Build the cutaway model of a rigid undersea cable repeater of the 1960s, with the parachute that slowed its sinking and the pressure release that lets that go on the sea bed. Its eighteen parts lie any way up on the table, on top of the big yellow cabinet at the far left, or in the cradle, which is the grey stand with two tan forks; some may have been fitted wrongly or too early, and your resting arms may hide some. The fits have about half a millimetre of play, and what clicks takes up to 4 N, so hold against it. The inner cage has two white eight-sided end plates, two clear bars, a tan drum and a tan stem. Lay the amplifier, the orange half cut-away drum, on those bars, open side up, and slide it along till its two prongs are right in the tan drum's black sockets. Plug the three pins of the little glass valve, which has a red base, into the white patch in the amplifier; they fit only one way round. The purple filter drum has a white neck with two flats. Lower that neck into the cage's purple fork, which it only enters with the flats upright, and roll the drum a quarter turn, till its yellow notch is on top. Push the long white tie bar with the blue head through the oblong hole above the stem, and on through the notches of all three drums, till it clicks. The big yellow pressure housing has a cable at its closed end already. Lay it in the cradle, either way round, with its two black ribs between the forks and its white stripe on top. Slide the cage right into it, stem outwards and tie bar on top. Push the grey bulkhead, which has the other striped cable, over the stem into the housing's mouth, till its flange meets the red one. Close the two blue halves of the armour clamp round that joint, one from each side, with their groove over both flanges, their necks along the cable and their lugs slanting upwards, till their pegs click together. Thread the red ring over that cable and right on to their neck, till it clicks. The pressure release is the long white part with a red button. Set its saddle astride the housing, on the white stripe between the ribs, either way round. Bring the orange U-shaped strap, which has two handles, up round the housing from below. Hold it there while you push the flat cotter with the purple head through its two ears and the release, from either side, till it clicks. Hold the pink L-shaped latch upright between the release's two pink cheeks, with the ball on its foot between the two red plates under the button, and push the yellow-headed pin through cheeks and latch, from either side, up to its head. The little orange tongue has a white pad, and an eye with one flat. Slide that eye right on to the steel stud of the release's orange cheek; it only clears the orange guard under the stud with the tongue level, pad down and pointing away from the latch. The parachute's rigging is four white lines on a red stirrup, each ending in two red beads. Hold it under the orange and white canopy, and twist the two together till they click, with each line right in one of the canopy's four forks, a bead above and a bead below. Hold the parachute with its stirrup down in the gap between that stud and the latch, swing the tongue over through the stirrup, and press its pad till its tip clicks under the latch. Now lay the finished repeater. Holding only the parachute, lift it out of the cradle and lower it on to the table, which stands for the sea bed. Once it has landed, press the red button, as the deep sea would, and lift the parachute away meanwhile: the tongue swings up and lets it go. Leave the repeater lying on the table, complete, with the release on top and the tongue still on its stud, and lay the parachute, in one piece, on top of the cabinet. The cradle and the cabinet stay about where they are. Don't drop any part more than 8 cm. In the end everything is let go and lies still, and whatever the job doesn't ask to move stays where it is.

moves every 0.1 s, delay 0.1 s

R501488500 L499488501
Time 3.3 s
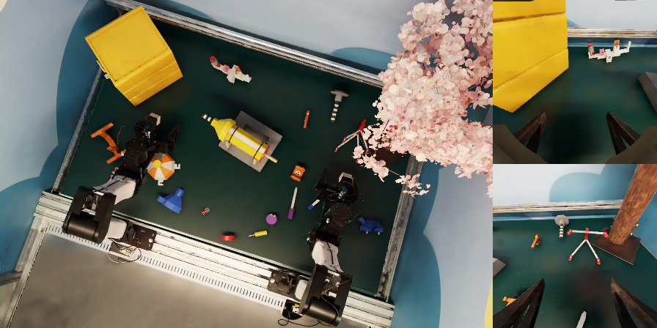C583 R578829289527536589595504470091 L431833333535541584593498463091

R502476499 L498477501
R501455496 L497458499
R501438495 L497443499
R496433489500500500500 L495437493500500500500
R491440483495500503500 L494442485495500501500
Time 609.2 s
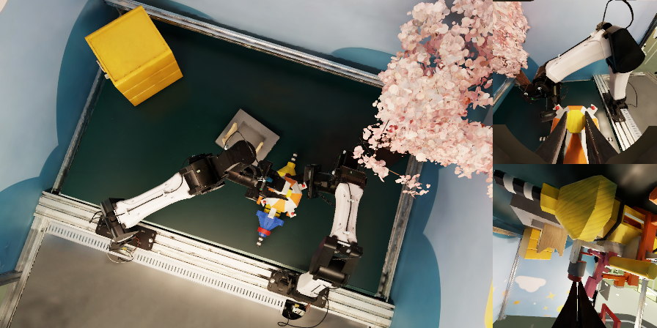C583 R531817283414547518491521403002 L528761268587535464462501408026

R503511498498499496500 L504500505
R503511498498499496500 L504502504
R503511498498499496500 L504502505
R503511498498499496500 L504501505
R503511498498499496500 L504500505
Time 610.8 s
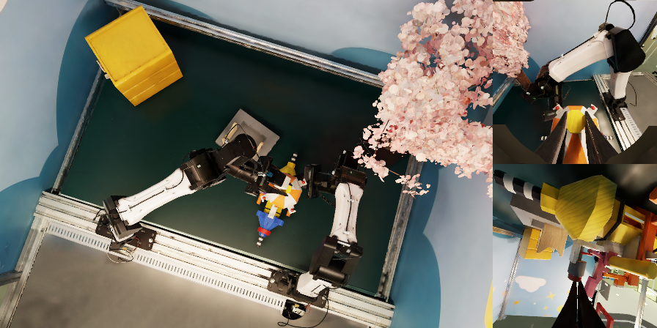C583 R531817283414547518491521403002 L527761272586535464461500408026

R501490499 L469477517506495499490
R501486500 L478475520510493497490
R501482500 L486478526512490497490
R501482500 L491483527512489497490
R508479499 L492488536513486499490
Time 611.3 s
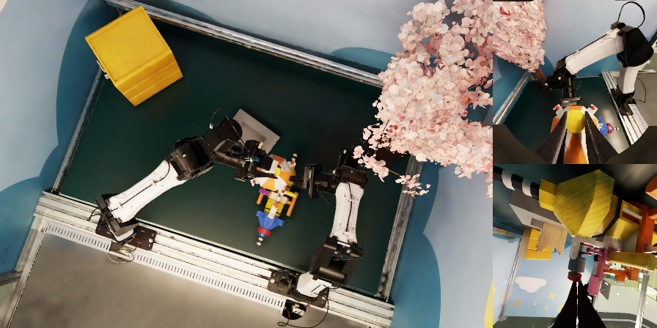C583 R531815283414548517491519402002 L520757283589537474469507405026

R516476498503501499500 L493493543514484500490
R518474499504501500500 L494493539513485500490
R521477501509501499500 L495496543513485501490
R521480502513500499500 L495501546513484502490
R517483503515499499500 L495502544512485503490
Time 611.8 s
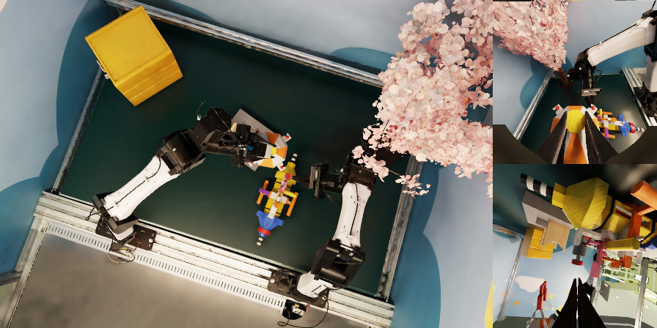C583 R536811283416550518492521403002 L518753295592537491482521404026

R515484506518498498511 L492502546512483503490
R513485508520498497511 L490499547513483503490
R511486509520499496506 L490498543512484503490
R513485511522499495513 L487496545512483503490
R513484511524499495513 L485497546512483503490
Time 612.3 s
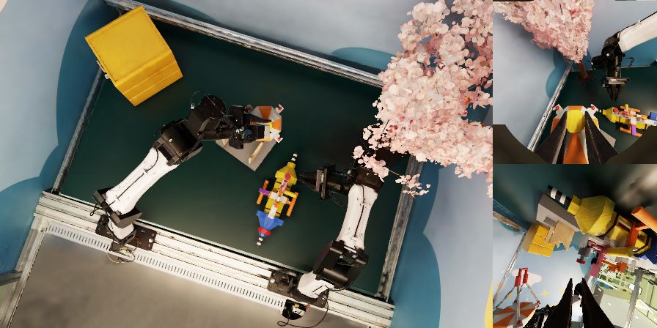C583 R541811284417551524495536407016 L515752313591539515500536407026

R512482509524499495507 L485498542511484504490
R512481509525499495512 L483498545511483504490
R512478510526499494512 L481497546512482504490
R511477510525499494507 L481498542511483504490
R511475510526499494511 L479498543511482504490
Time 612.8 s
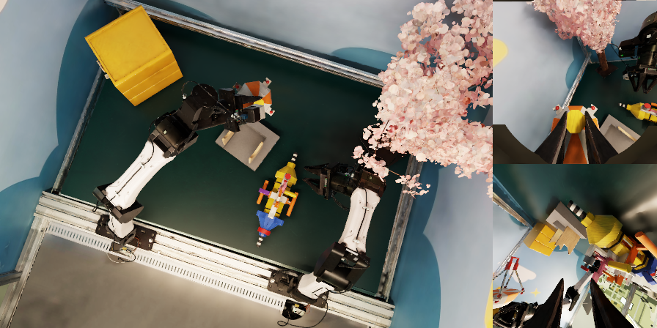C583 R545813287420552531500552414037 L509750328585539535514548413026

R512475510527498494511 L478496545512482504490
R511475509525498494506 L479495542512483504490
R512474509526498494500 L476494544513482503490
R511473509527498494500 L474494545513482503490
R510472508526498494500 L475493541513483503490
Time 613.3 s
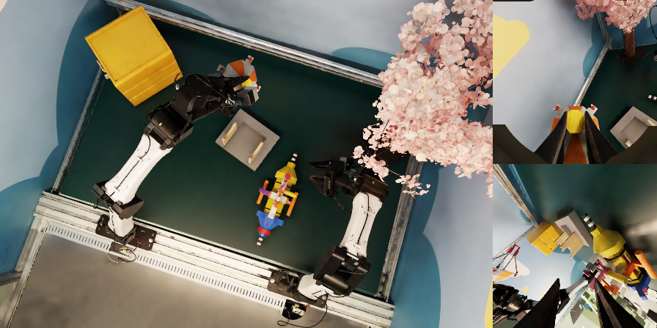C583 R549813289424552539507566425047 L500750342575539553525558423026

R511471508527498493500 L473497542512482504490
R511470509527498493500 L472501543512481505490
R511471508526497493500 L473503541511482504490
R508471507522498495500 L470507541510481505490
R504473505518498498500 L467509541510481505490
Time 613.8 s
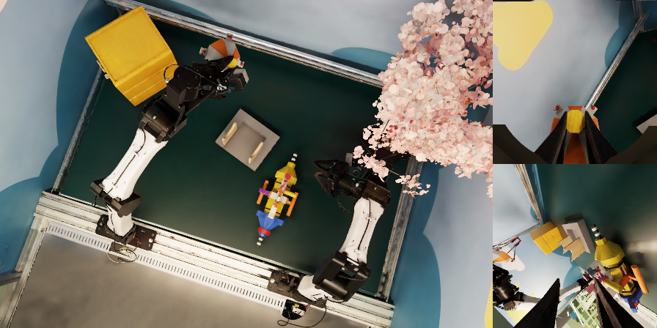C583 R553811291428551547514577438047 L490749355562534570534569436026

R501474503515498499500 L469507538510482505490
R501474502513498500500 L465505536511481505490
R501474502512499500500 L463502534512481505490
R501474502512499501500 L464501531511481504490
R500477502510499501500 L459498528511481504490
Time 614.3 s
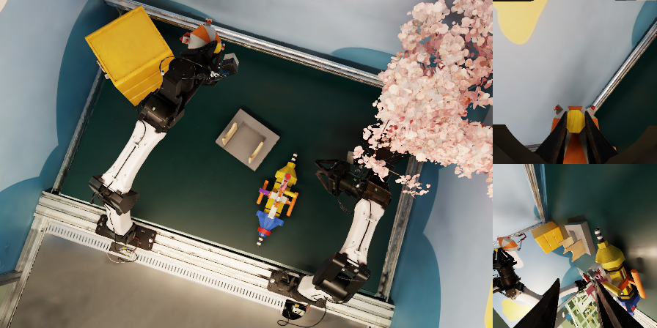C583 R554810292428549549516581443047 L479756368545533583538577448026

R500484501507499501500 L456493526513480504490
R500492501504499501500 L458493523512481504490
R500497502 L454490519512480504490
R501499502 L452484517513480503490
L453484514513481503490
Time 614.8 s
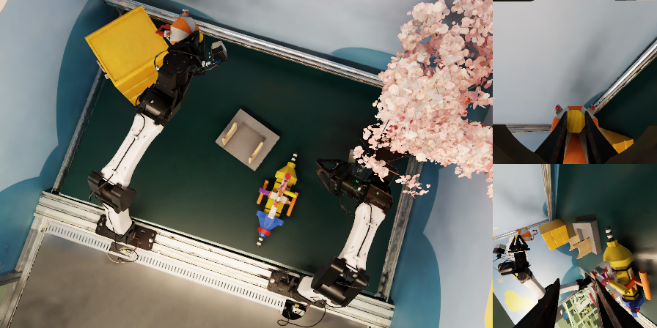C583 R554805292427544552516585450047 L467762377528531591539583460026

L449483511513480503490
L447481508513479504490
L450478504513480503490
L448477502513479503490
L448478500513480503490
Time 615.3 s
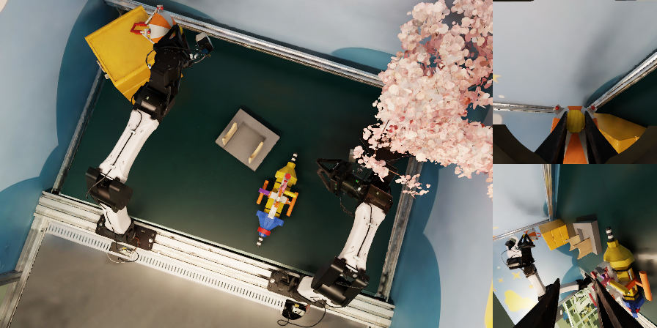C583 R554805292427544553516586451047 L451767385505526596538589474026

L452479498512481503490
L456481496511483502490
R500502500 L462481494511484501490
R500502500 L467481492510486501490
L474479491509489500490
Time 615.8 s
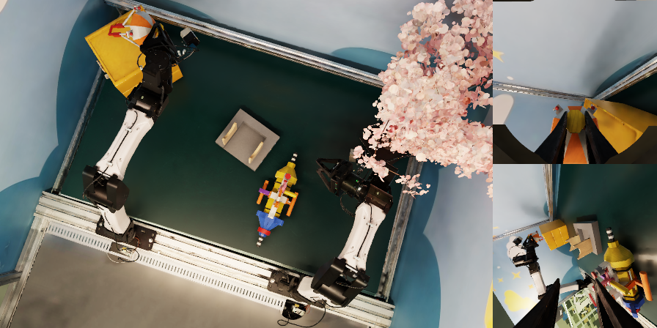C583 R554804293427544553516586451047 L437770387488521597535592484026

L480481491509491499490
L484483490508493498490
L486486490507494498490
L487488490507495498490
L487488491507495498490
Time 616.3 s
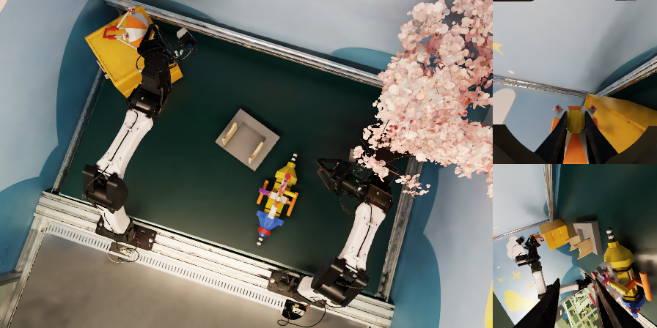C583 R554804293427544553516586451047 L434772387483519597534593488026

L487487491507495498490
L488484491507495498490
L489482491507495498490
L489481491507495498490
L489480491506495498490
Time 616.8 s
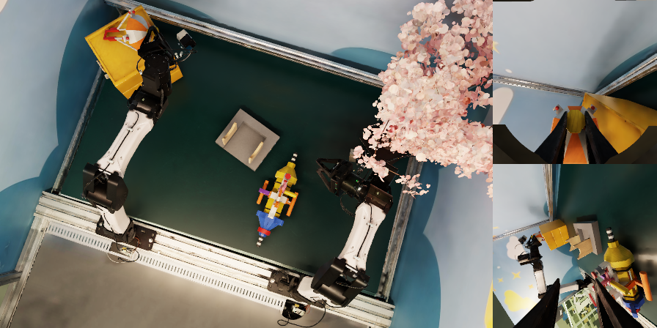C583 R554804293427544553516586451047 L434774387483518597534593488026

L489481490506495498490
L489482490506495498490
L489482490506495498490
L491482492505496498490
L494485495504497498490
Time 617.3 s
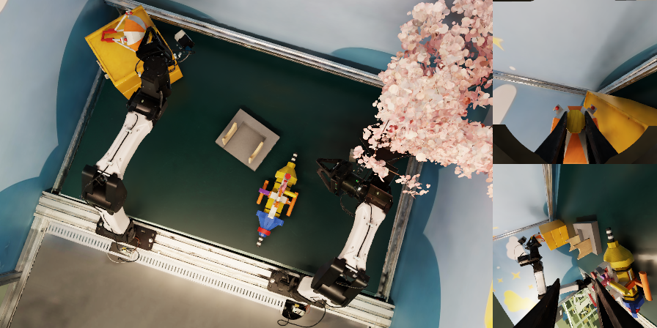C583 R554804293427544553516586451047 L432772386481516597534594492026

L497493498502498499490
hold
L501506501
L502506501
L502506501
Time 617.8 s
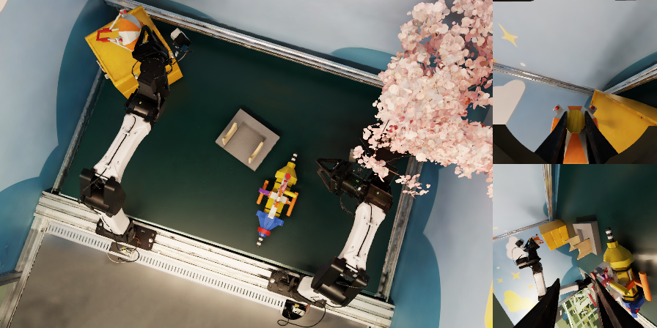C583 R554805293427544553516585451047 L430768385478512597536593497026

L502506501
L502506501
L502506501
L502506501
L502505501
L502505501
L501505501
L501505501
L501505501
L501504501
L501504501
L501503501
L501503501
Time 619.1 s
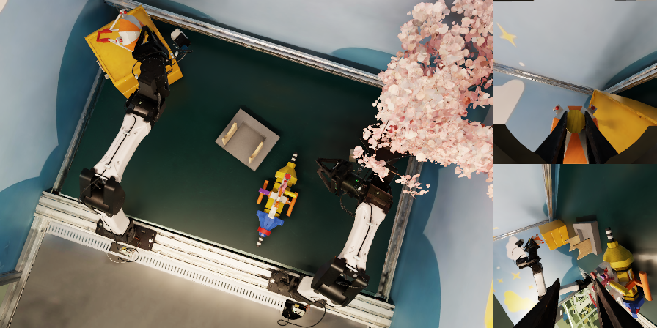C583 R554805293427544553516585450047 L430768384478513597536593496026

L501503502
L502505500
L503506499
L503508498
L501507499
L501503499
L501500500504500499490
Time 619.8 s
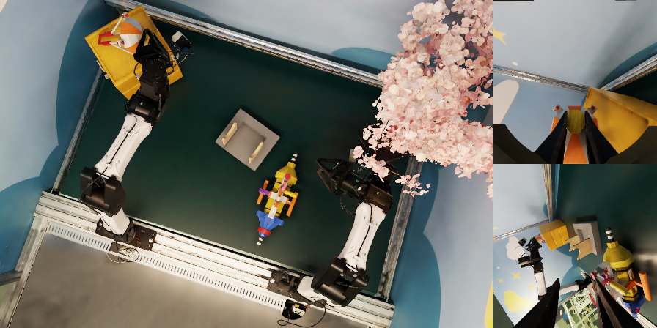C583 R554805293427544553516585450047 L430773384478516596534594493026

L502499500504500498490
L502498500504500498490
L502498500504500498490
L502499500504500498490
L502499500504500499490
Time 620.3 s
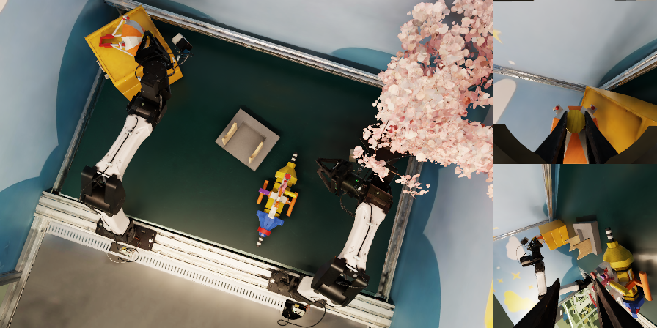C583 R554805293427544553516585450047 L430775384478516596534594493026

L503501499503500499490
L503503499
L503504499
L502504499
L503504499
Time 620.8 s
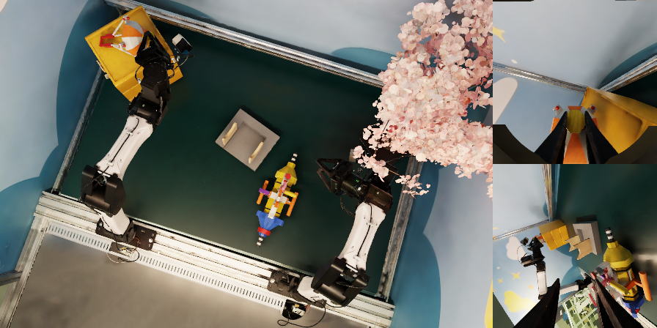C583 R554805293427544553516585450047 L430776384478513597536593496026

L503504499
L503504499
L503504499
L503504499
L503504500
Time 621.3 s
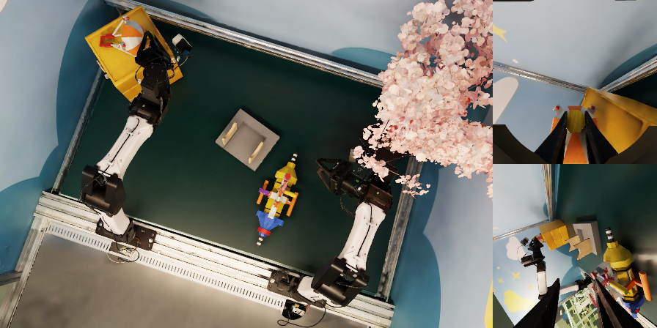C583 R554805293427544553516585450047 L430775384478512597536593497026

L502504500
L501504500
L500504500
L500504500
L500500500500500500490
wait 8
L500499500500500500537
L500498500500500500537
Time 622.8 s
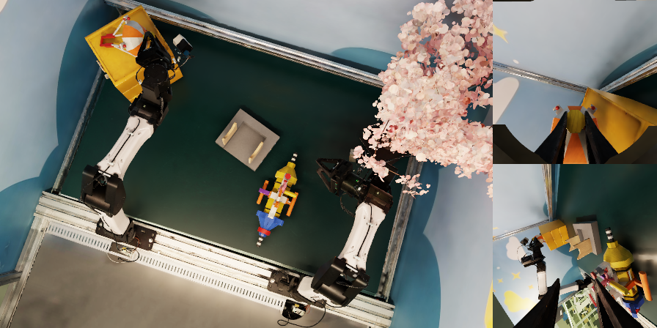C583 R554805293427544553516585450047 L430775384478512597536593497028

L500498500500500500530
L499496500
L503491494
L508487487
L513481478
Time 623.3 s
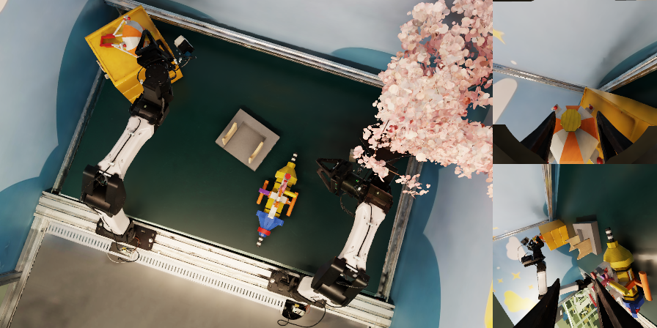C583 R554805293427544553516585450047 L432777383478513597535594495061

L514472470
L510461465504498498500
L506452462505497497500
L501455460506496497500
L498463458505496497500
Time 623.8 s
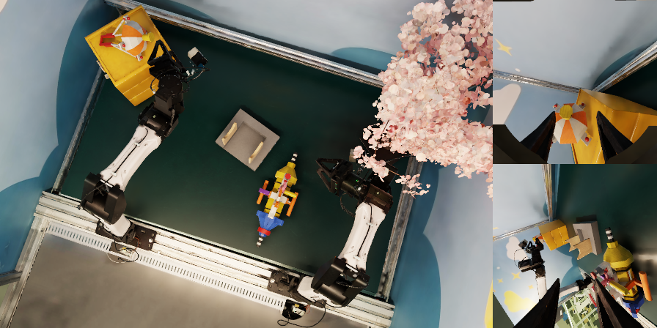C583 R554805293427544553516585450047 L442774374481515597533594492061

L496472459503496498500
L496476464503496498500
L495476470503496498500
L492478479504496497500
L491479482504496497500
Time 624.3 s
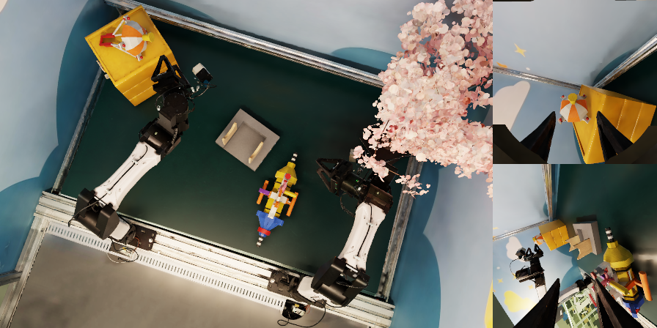C583 R554805293427544553516585450047 L445770361481515597533594492061

L490479483504496497500
L491478482504496497500
L492476482504497497500
L492476483505497497500
L491477484504497497500
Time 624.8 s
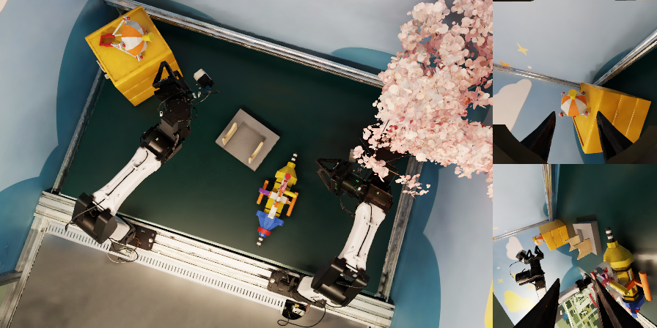C583 R554805293427544553516585450047 L446769357480515597533594492061

L492479485504497497500
L492479486504497497500
L491479489504497497500
L490480491504497497500
L489480493504498497500
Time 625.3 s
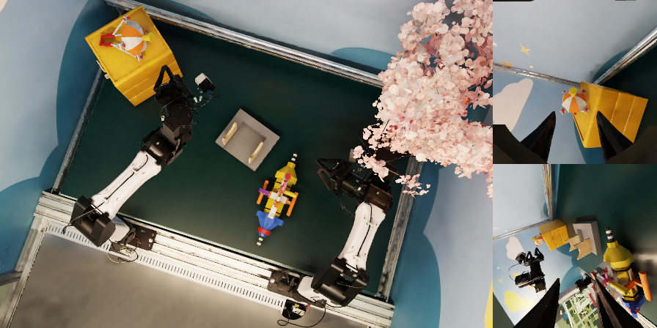C583 R554805293427544553516585450047 L447769354480515597533594492061

L489480493504498496500
L490479493504498496500
L490479494505498496500
L491481495504498497500
L494487497503498498500
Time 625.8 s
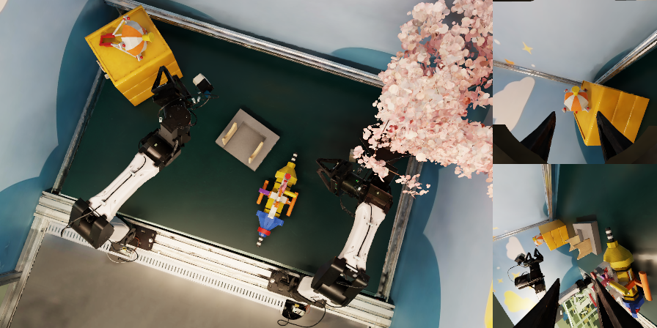C583 R554805293427544553516585450047 L446766353479514597534594494061

L498494499
L500498501
L500499502
L501499502
L501499501
L502499501
L502499501
L501499502
L501499502
L501499501
L502499501
hold
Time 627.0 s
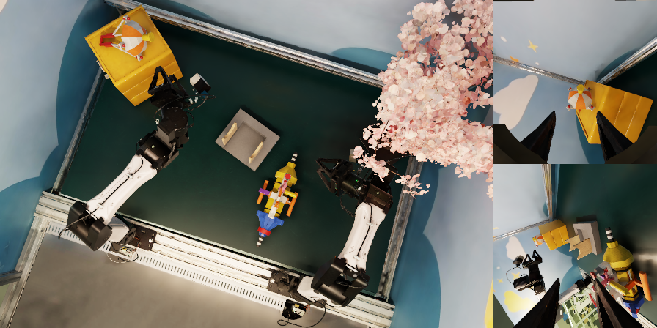C583 R554805293427544553516585450047 L444763352478512597535593496061

hold
hold
L501502501
hold
hold
